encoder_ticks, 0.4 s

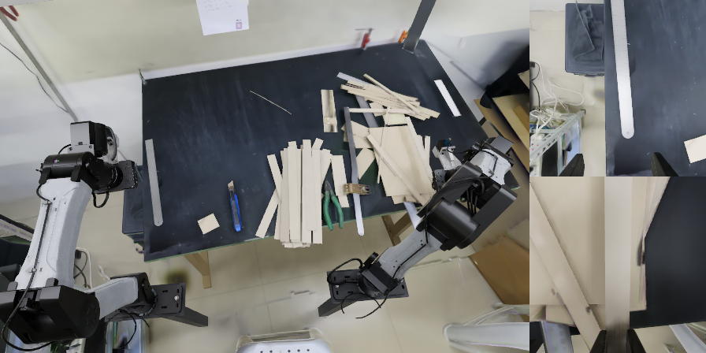R joints -51 101 70 -48 -12 -51, 254 -559 70, 28 -1 -96, 3 -100 2, 15. L joints 2 70 69 -65 -2 -5, 275 319 203, 39 5 -92, 12 -99 0, 49. Camera -128 -24 912, 47 -2 -88, -7 -100 -1
1469,3199,2840,1506,1913,1463,15,2065,2849,2835,1304,2026,1993,49

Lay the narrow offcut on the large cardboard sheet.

1467,3247,2800,1581,1896,1452,12,2065,2849,2835,1304,2026,1993,50
